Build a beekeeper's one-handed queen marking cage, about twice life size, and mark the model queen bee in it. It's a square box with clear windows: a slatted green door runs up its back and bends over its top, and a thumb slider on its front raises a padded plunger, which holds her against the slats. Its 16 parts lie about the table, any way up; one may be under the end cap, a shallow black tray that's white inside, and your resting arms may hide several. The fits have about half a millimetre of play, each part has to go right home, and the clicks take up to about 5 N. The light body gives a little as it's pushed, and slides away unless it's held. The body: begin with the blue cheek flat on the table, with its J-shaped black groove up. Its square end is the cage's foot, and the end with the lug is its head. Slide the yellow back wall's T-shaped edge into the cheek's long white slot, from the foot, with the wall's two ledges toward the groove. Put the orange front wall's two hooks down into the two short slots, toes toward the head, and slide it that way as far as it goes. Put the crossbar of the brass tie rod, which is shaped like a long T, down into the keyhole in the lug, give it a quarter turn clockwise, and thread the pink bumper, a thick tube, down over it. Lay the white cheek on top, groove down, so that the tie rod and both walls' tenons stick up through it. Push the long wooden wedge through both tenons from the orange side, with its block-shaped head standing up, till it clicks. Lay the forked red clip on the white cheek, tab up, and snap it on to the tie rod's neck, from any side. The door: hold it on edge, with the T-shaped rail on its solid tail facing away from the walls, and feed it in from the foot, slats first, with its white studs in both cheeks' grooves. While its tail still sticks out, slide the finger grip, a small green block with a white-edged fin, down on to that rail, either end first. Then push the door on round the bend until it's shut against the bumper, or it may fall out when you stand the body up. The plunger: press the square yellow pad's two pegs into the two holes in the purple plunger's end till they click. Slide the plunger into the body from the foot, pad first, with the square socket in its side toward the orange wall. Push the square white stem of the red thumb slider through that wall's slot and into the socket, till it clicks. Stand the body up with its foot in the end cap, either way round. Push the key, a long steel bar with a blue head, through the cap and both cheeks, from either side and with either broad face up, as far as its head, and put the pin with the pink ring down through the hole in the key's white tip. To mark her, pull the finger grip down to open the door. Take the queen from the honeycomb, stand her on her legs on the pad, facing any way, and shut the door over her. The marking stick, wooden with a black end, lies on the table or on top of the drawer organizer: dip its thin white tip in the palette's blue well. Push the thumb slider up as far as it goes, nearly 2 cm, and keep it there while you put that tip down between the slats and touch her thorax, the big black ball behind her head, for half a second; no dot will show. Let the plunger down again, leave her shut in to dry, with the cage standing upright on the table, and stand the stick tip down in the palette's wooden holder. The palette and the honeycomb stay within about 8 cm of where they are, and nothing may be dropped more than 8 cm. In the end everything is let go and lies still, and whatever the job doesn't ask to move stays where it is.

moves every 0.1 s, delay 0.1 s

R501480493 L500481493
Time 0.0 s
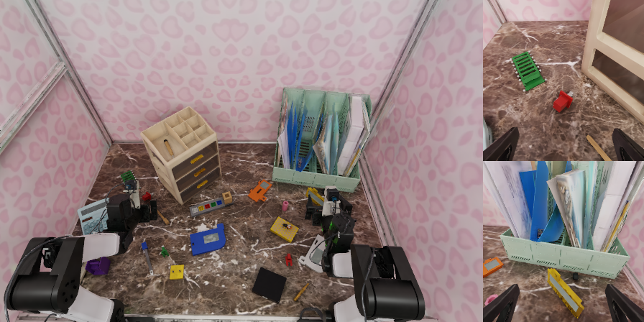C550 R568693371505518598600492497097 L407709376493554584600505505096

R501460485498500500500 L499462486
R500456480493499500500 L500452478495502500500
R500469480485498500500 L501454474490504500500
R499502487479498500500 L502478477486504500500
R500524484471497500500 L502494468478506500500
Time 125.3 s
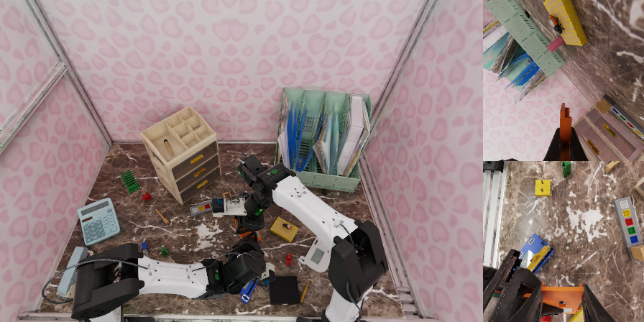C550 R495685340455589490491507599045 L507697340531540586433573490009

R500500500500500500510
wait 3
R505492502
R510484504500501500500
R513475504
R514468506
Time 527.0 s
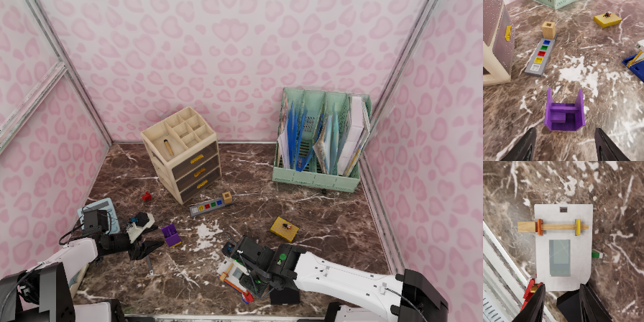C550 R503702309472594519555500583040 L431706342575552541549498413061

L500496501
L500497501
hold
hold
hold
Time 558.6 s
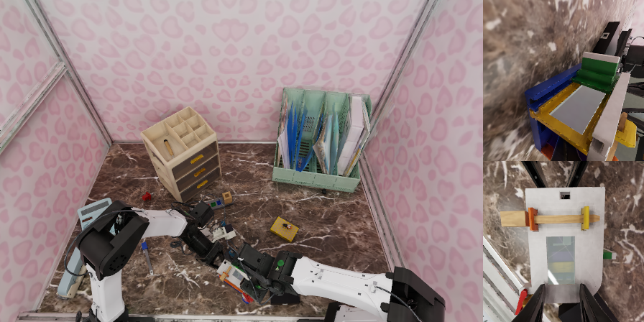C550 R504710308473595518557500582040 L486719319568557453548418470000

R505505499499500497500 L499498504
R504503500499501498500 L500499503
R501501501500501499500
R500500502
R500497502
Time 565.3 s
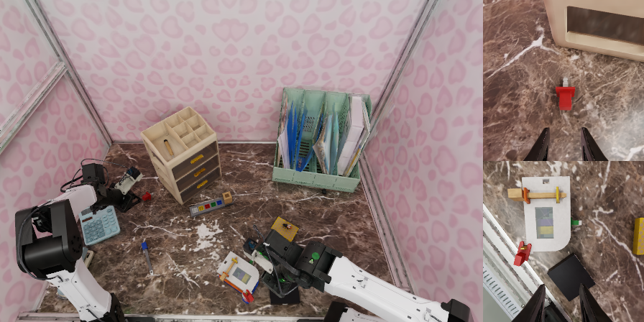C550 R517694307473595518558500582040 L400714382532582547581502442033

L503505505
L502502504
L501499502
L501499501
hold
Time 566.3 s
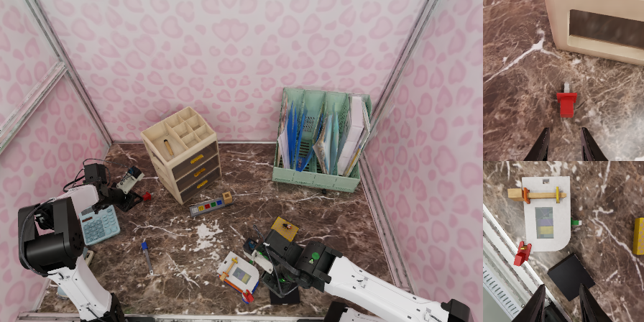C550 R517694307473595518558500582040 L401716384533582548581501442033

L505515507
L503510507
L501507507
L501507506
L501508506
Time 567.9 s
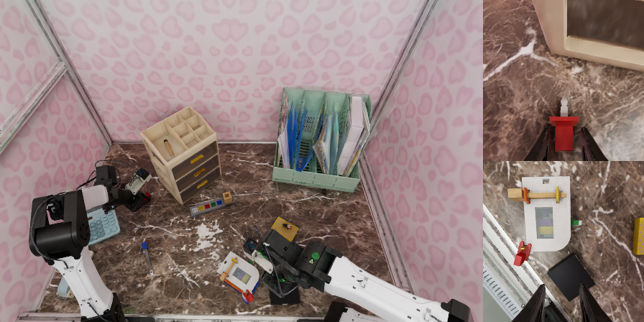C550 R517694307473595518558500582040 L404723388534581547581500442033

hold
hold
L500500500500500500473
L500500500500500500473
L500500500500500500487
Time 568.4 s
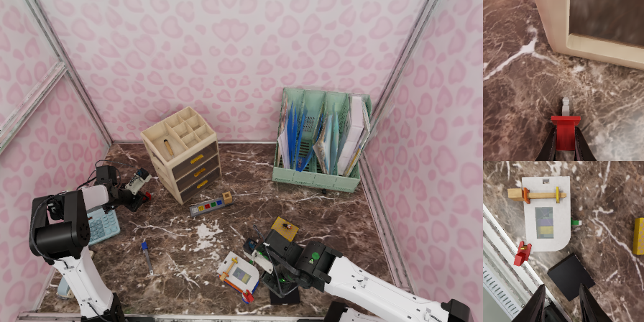C550 R517694307473595518558500582040 L404724388533582547581501442017

L500500500500500500492
L500500500500500500492
L500500500500500500492
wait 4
R491503505492499500460 L500492500
R482507510485497500460 L500484500
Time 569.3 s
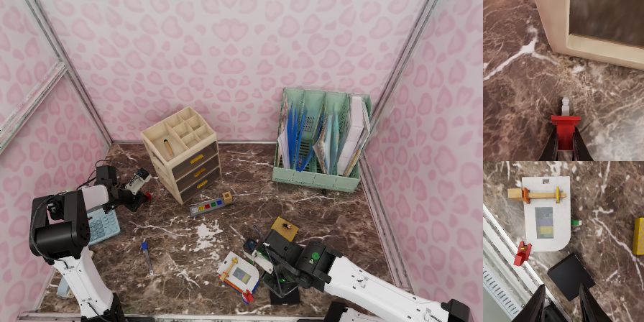C550 R517694307473595518558501582028 L404724388533582547581501442015

R472508515479495501484 L500477499
R465506514476492503500 L500471498
R463502512476491506500 L503463493
R464499510476491507500 L506456489
R469500506477491506500 L511453481502500499490
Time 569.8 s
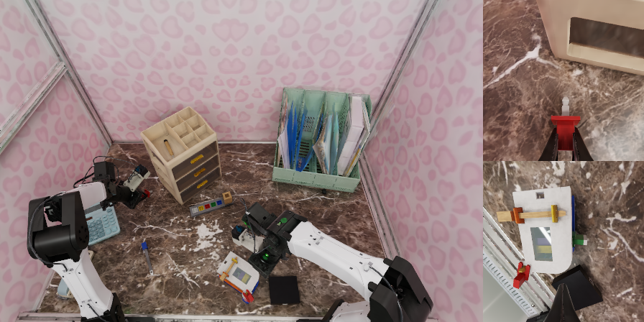C550 R509700316476597492557521579000 L404718388533582547581501442015

R475501502478492504500 L515454476
R479500499480493504500 L517458470501500498490
R486497496485495503500 L513475472
R489501495487496503500 L514478470497499498490
R492505494489496502500 L514477469497499497490
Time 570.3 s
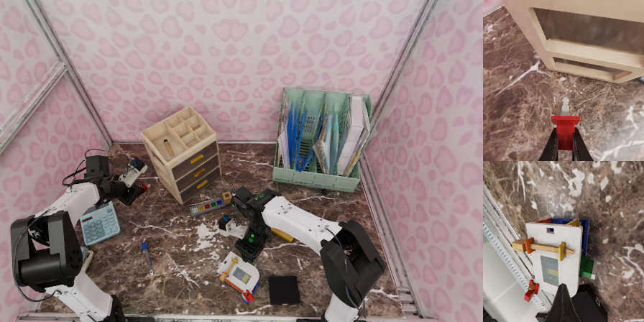C550 R500703320474592470552540576000 L408701383533579551581504442015

R490511497489497502500 L518470464498500497490
R492508497491497501500 L513475472
R494502497494498502500 L513475472
R495496498496498503500 L515477469498500497490
R496494497497499502500 L518472465498500497490
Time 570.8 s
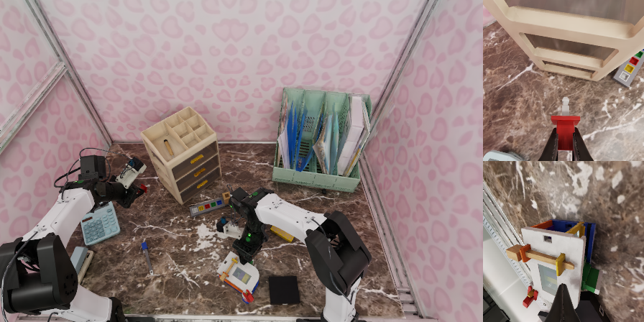C550 R498707320474589462550546573000 L413691375534578552581504442015

R496495498497499502500 L514477471
R497495497497499502500 L515480470
R498496497497499501500 L517484466498499497490
R500499496 L520482463499499497490
R500500497 L523484460501499496490
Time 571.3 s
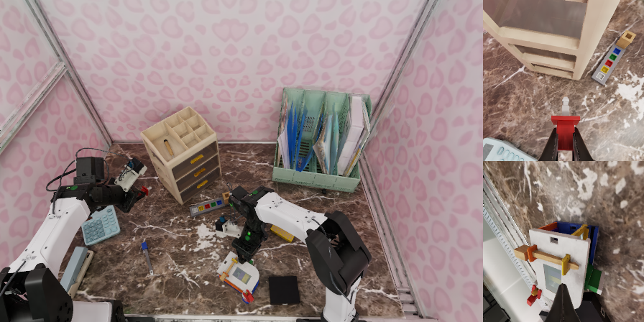C550 R497705320473588461549548573000 L419681366536577553581503442015

L526490459502498496490
L526498460501498495490
L527501461502497495490
L525501464504497495490
L526502465505496495490
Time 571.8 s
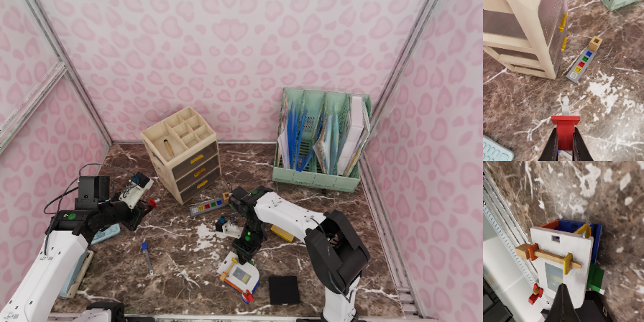C550 R497705320473587459549549572000 L430676350540572556580502440015

L516500479505496496490
L515499482505495496490
L517501481506494495490
L524502473507495495490
L515499481506495495490
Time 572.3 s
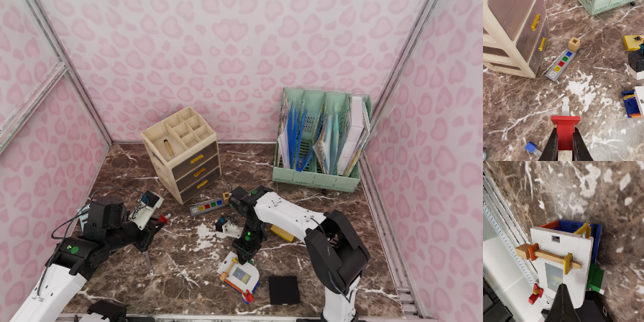C550 R497705320473587459549549572000 L441678337545568559579500439015

L512497485506492495490
L513499484506491495490
L522503475507493495490
L511500485506492495490
L507501491506488495490
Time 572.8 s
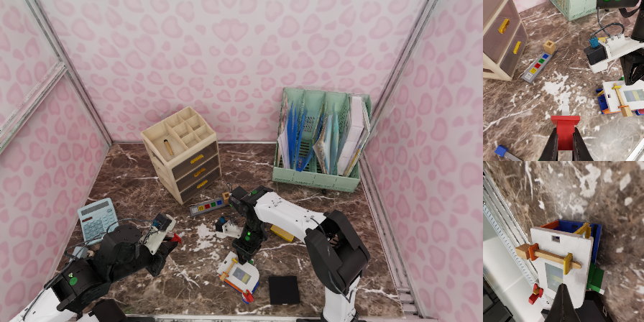C550 R497705320473587459549549572000 L452678324552562559576500435015

L508506492506486495490
L517512482506490495490
L515517484506489494490
L512520491506487494490
L512523493506486494490
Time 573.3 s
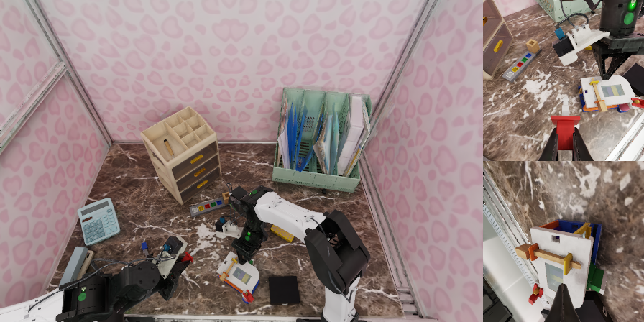C550 R497705320473587459549549572000 L461684313553559561576500435015

L513524493506488494490
L515523492506489492490
L515523492505490491490
L510513497505491491490
L511513496504491491490
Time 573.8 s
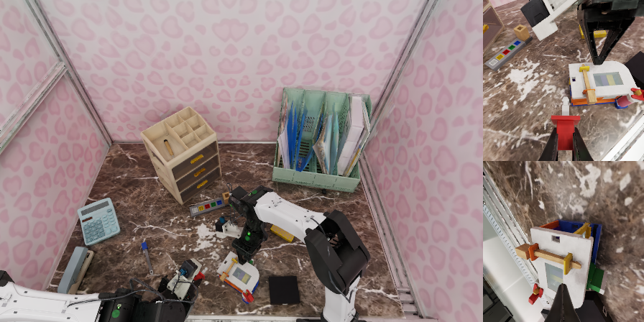C550 R497705320473587459549549572000 L468698305549558565578503438015

L514515494504492491490
L517523489505494493490
L510518494504494494490
L510516494504494492490
L513511494504494490490
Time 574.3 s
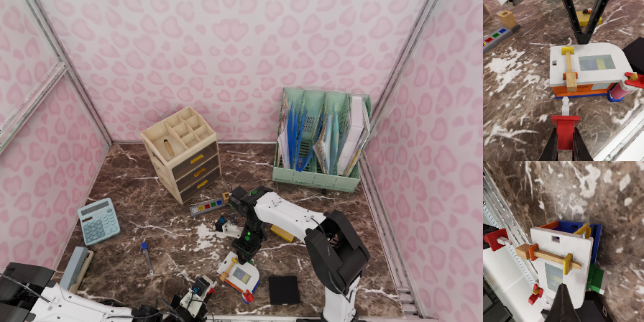C550 R497705320473587459549549572000 L474708299548556568580504440015

L513517492504495493490
L511514494504495494490
L509503498503495492490
L507495501503496492490
L504490504503496493490
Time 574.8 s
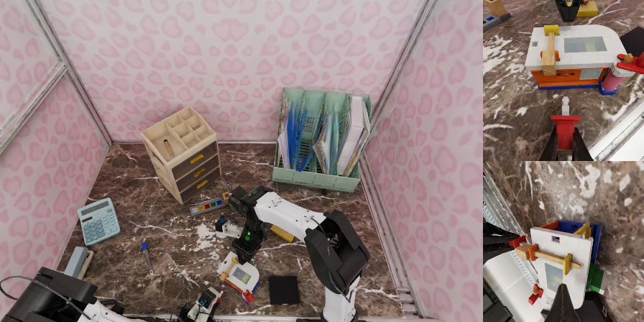C550 R497705320473587459549549572000 L479717295548554569581502442015

L503495508504497496490
L502500511504497498490
L502503513504497499490
L499501513504497499490
L498502512504498500490
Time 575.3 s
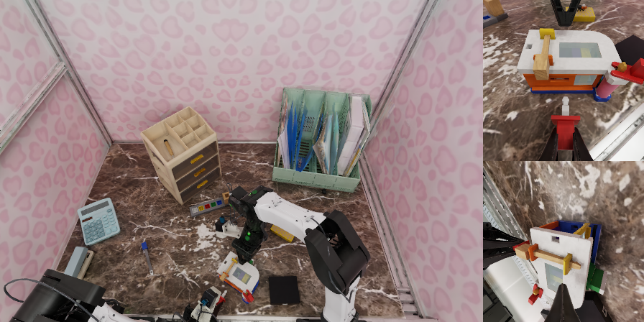C550 R497705320473587459549549572000 L481717295550552570582497443015

L497503511504499501490
L496506512504499502490
L496507511503499502490
L496507510503499502490
L495504508502500502490
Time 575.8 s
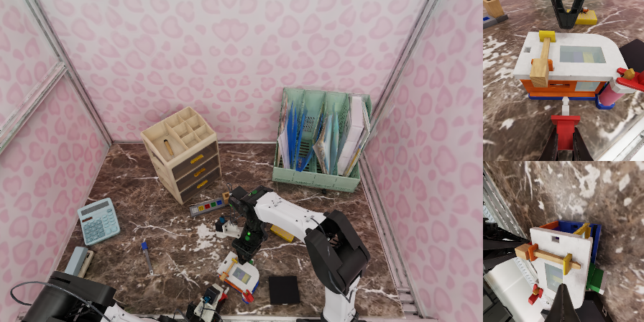C550 R497705320473587459549549572000 L483718298550550571583497444015

L494503506502500502490
L493501505502500502490
L493501505502499502490
L493502505502499503490
L492502505502499503490
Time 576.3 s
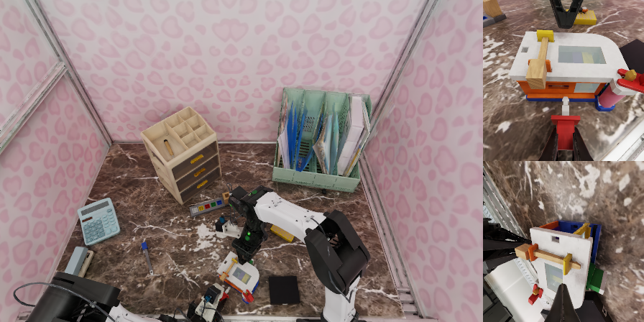C550 R497705320473587459549549572000 L484719298550550570582496444015

L493501505502499503490
L494501504502499502490
L497499503
L498499502
L499498502
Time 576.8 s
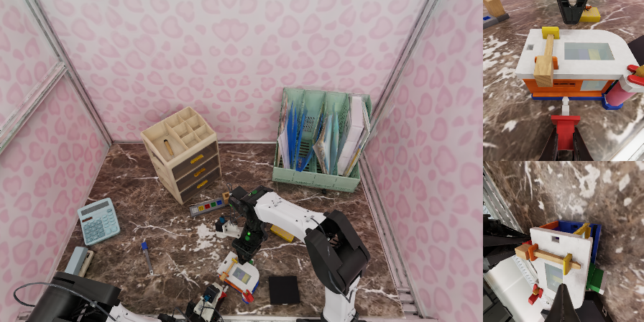C550 R497705320473587459549549572000 L482720299549550571583499444015

L499498501
L499498501
L499498501
hold
hold
hold
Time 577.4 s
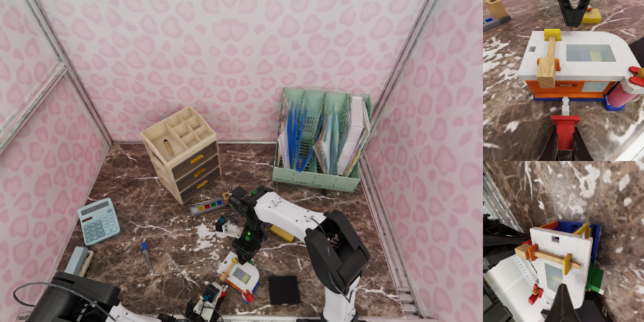C550 R497705320473587459549549572000 L482720299549550572583500444015

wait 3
R501504500 L502500502
R501508500500499501500 L503500504
R501512500 L505500506500499500490
R502516498499498501500 L507500506
R505520496499497498500 L508500503
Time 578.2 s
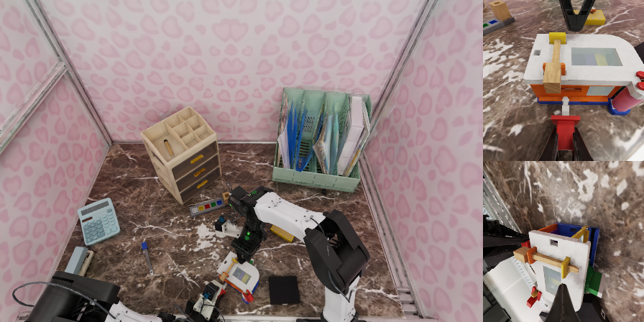C550 R497707320472588460548548573000 L481719301547549573584501446015

R507520496499497496500 L508500501
R508518496500497496500 L508501498
R507514496500497497500 L508501498
R509516497500497496500 L508502498
R511519497500497495500 L507502498
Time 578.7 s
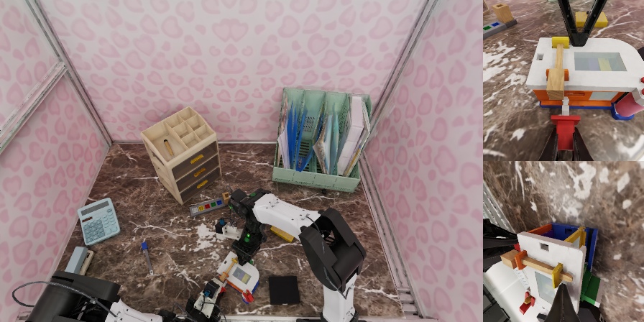C550 R497710320474588459549548573000 L481719302546549574584501446015

R512521497500496494500 L507502497
R513523496500496493500 L506501497
R514526496500496492500 L504500498
R514526496500497492500 L502500499
R514526497500497492500
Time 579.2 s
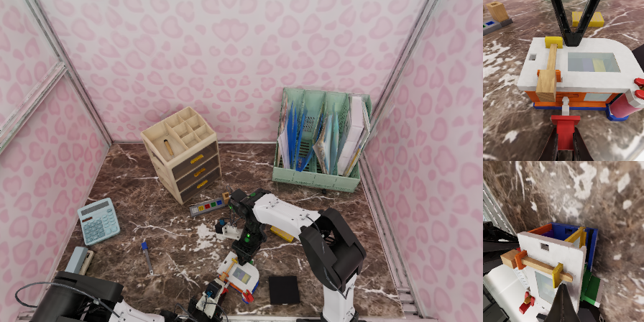C550 R497710320474588459548548573000 L483719302548549573584500445015

R514526497500497492500
R514526496500497492500
R514526496500497492500
R515526496500497492500
R515526496500497491500
R515526496500497491500
R515526496500497491500
R515526496500497492500 L500500501
R515526496500497492500 L501500502
R515526496500497491500 L501500503
R515525496500497491500 L502499503
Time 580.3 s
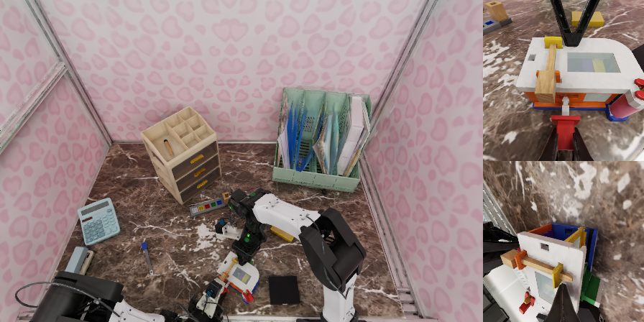C550 R497710320474588459548548573000 L483719302548550573584500445015

R515526496500497491500 L503500503
R515526496500497492500 L504500502
R515526496500497492500 L504500502
R515526496500497492500 L504500502
R515526496500497491500 L505500502
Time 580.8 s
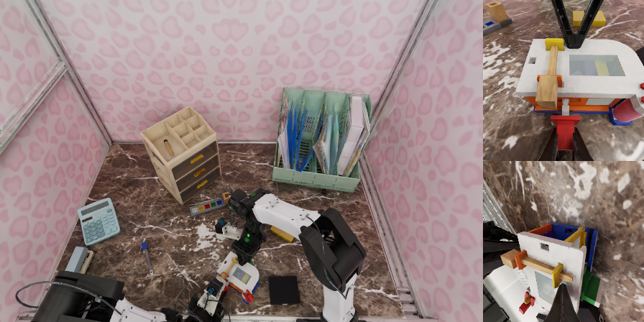C550 R497710320474588459548548573000 L484719304547550573584501445015

R515526496500497491500 L505500503
R515526496500497491500 L504500503
R515525496500497492500 L503500502
R515526496500497492500
R515526496500497492500
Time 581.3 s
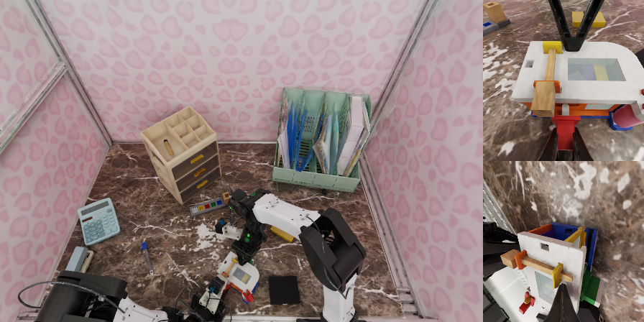C550 R497710320474588459548548573000 L485720304547550572584500445015

R515526496500497491500
R515526496500497491500
R515526496500497491500
R515526496500497491500
R515526496500497492500
R515526496500497492500 L502500503
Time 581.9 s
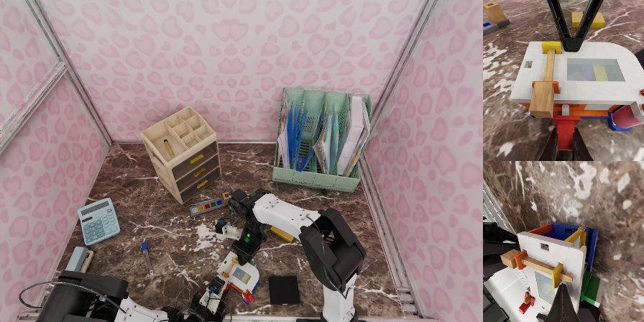C550 R497710320474588459548548573000 L485720304548550572584500445015

R515526496500497491500 L503500505
R515526496500497491500 L503500505
R515526496500497491500 L504499504
R515526496500497492500 L505499505
R515526496500497492500 L505499504
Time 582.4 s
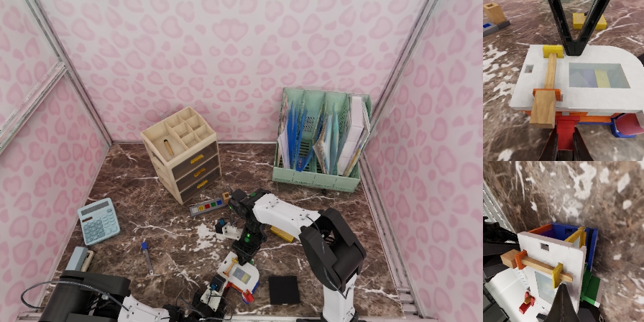C550 R497710320474588459548548573000 L486720306547550573584500445015

R515526496500497491500 L505497505500500499490
R515526496500497491500 L505496505500499498490
R515525496500497491500 L504496504
R515526496500497492500 L504497501
R514526496500497492500 L504497501
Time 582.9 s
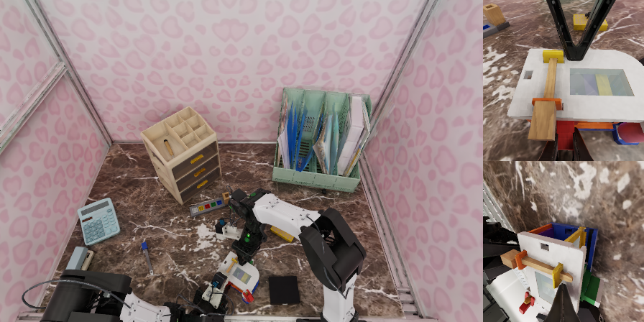C550 R497710320474588459548548573000 L486720308547550573584500446015

R514526496500497492500 L504497501
R515526496500497491500 L503497501
R515526496500497491500 L503497501
R515525496500497491500 L503497501
R515526496500497492500 L503497501
R515526496500497492500 L503497501
R514526496500497492500 L501499500500500499490
R515526496500497491500 L498501499500501501490
R515525495500497491500 L498501499500501501524
R515525496500497491500 L498501499500500501524
R515526496500497491500 L498502499500500501517
R514526496500497492500 L495504498
R514526496500497492500 L493505498500501503500
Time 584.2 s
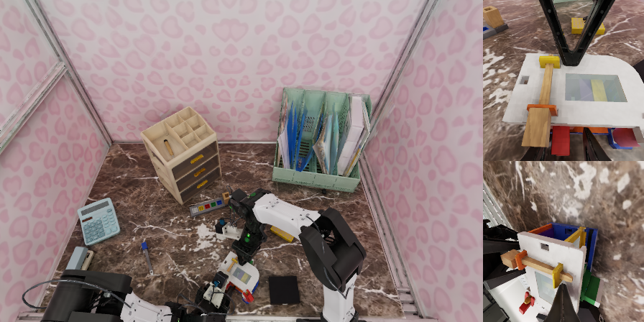C550 R497710320474588459548548573000 L488719308548549573584498446037

R514526496500497492500 L492506498500501504500
R511519497500498494500 L492506498500501504500
R509513499500499495500 L492506498500500504500
R508512499500499496500 L493505498500500503500
R505508501501499497500 L495504499
R503505501501499498500 L496502500
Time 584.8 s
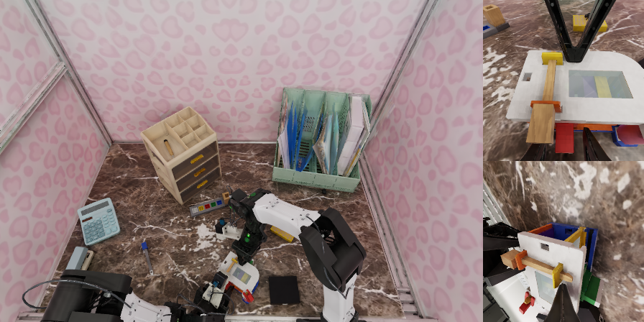C550 R497710320474587459548548573000 L487720308547550573584500446037

R501503501501500499500
R500500502501500500500
R500499502
R500496502
R500494502
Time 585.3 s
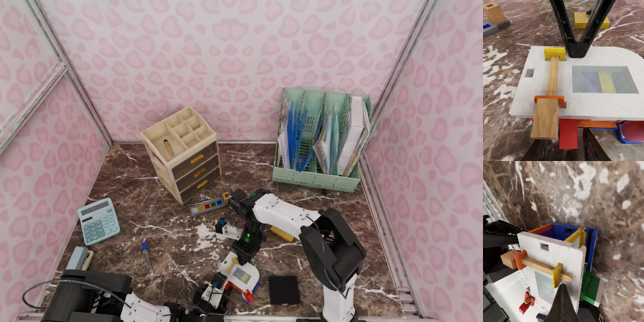C550 R497710321474588460548548573000 L486720308547550573584501446037

R500493501
R501495499
R502496498
R503497498
R502497498
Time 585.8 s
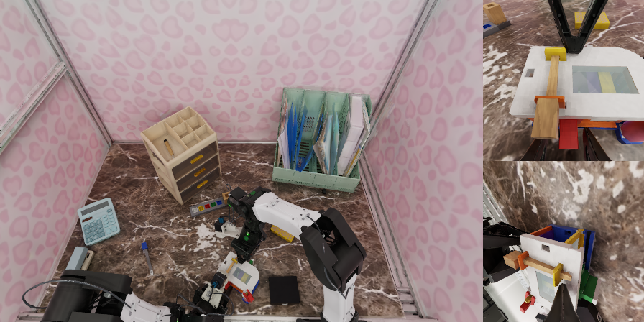C550 R497709321474588461548547574000 L486720308547550573584501446037

R502497498
R502497499
R501497499
R500497500
R500497500
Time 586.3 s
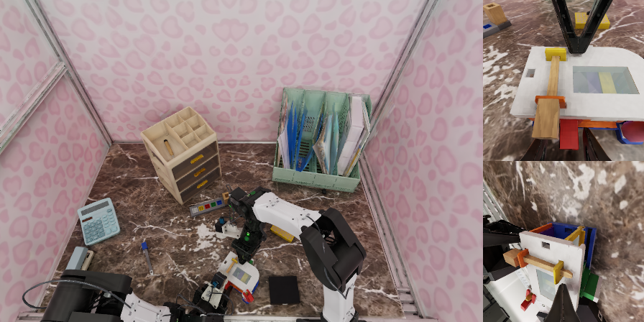C550 R497709321475588460549548573000 L486720308546550573584501446037

R500498501
R500498501
R499498500
R499498500
hold
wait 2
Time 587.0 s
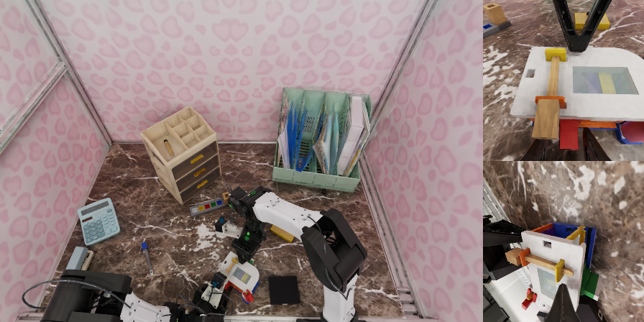C550 R497708321474588460549547573000 L486720308547550573584501446037

hold
R502481503 L492490485
R505462506 L483481471
R519462505503504500500 L488471475498503504500
R536473502505507499500 L493470492497504510500
R549489497505509496500 L500471506496504515500
R551499496506509494500 L506477505495508518500
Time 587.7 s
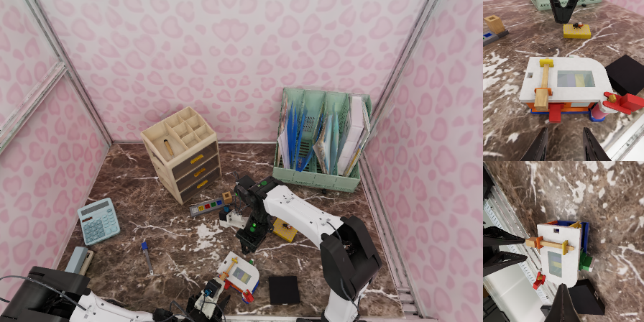C550 R502695324470590468552544574000 L485708300552550570581496442037

R549503498507508494500 L508483501494512521500
R548504500508509494500 L509488499493514522500
R534504502506506496500 L506495497494512518500
R533504502506505496500 L508499497493512516540
R536505502506505496500 L510502497492513516540
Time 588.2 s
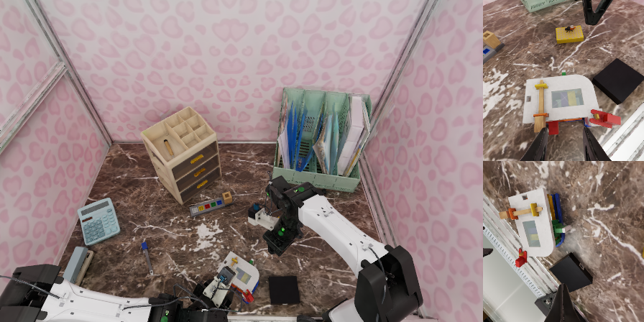C550 R520692323470594482564534569000 L489698302549561562576506435047

R545504502507508496500 L515500499492514515538
R533503501506505497500 L514501497493512512519
R533503501506504496500 L513505496493513513510
R536505500505504496500 L514506496492513514500
R544505500506507495500 L518504498492514515500
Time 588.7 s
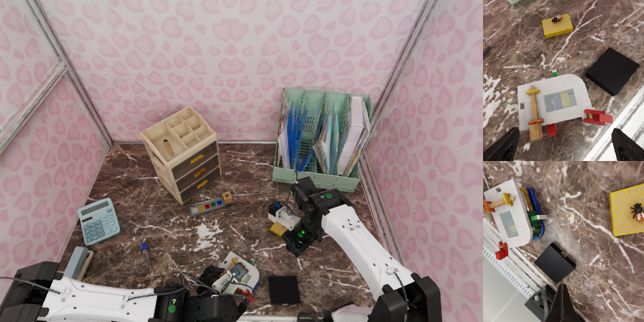C550 R533690325471596495572525564000 L494697303547571553567511426094

R533504499505504496500 L515503497493511511500
R532503498505503496500 L513504496492512512500
R536504499505504496500 L513505497492512513500
R544504499506507496500 L517503499491513514500
R532504499504503497500 L513504498492511511500
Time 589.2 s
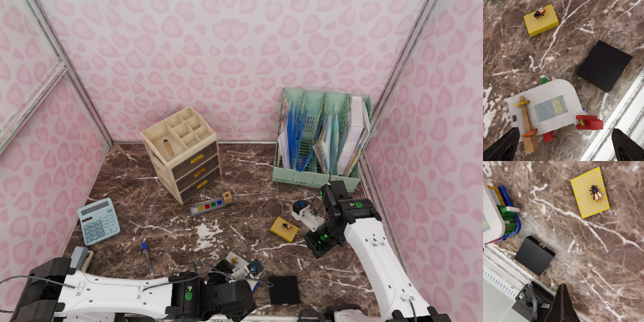C550 R549688326476597509581515556000 L500696303542580543557514419094

R530504499504502497500 L511505497492512511500
R533505500505502497500 L511505496491512512500
R542503500507505497500 L516504498491513514500
R530503500505502498500 L512504497492511511500
R528503501505501498500 L510505497492511512500
